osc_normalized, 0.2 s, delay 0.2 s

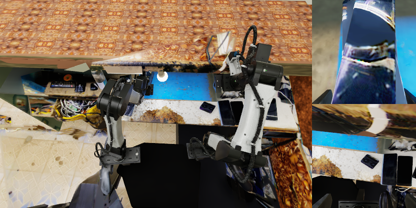R 199 -272 314, 48 1 -88, 1 -100 -1, 94. L 431 90 10, 76 -13 -64, -18 -98 -1, 88. Camera -169 43 875, 47 -2 -88, -7 -100 -1

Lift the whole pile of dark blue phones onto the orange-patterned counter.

[0.000, 0.000, 0.000, 0.000, 0.000, 0.000, -1.00, 0.017, -0.010, -0.025, -0.001, -0.010, -0.046, -0.90]
